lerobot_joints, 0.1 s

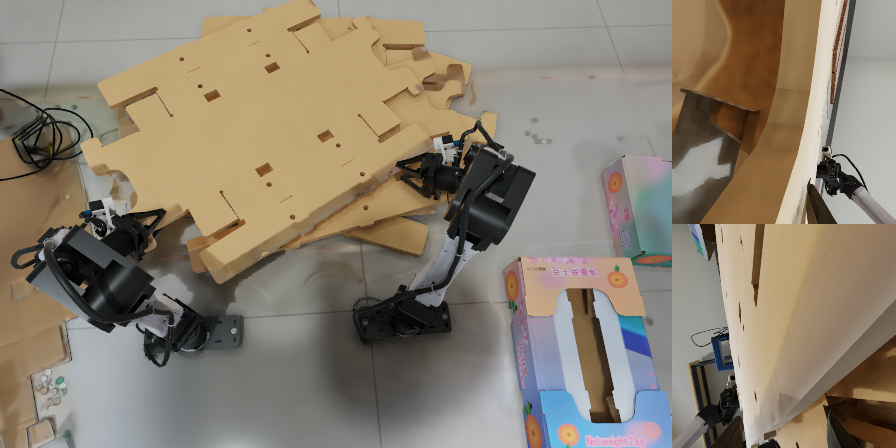R joints -33 113 62 -50 -66 -10, 334 -260 81, 43 81 -40, -20 -34 -92, 48. L joints 53 89 38 -52 69 13, 237 286 106, 70 -61 -36, 27 -23 93, 21. Camera -146 -32 1007, 36 -6 -93, -7 -100 4
{"right_j1.pos": -32.8, "right_j2.pos": 113.1, "right_j3.pos": 62.1, "right_j4.pos": -49.9, "right_j5.pos": -65.8, "right_j6.pos": -10.4, "right_grip.pos": 53, "left_j1.pos": 53.4, "left_j2.pos": 88.9, "left_j3.pos": 38.0, "left_j4.pos": -51.5, "left_j5.pos": 68.7, "left_j6.pos": 12.7, "left_grip.pos": 22}

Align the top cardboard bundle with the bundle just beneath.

{"right_j1.pos": -32.4, "right_j2.pos": 113.3, "right_j3.pos": 63.1, "right_j4.pos": -49.9, "right_j5.pos": -66.0, "right_j6.pos": -8.1, "right_grip.pos": 46, "left_j1.pos": 53.2, "left_j2.pos": 88.6, "left_j3.pos": 38.0, "left_j4.pos": -51.4, "left_j5.pos": 67.6, "left_j6.pos": 12.3, "left_grip.pos": 15}
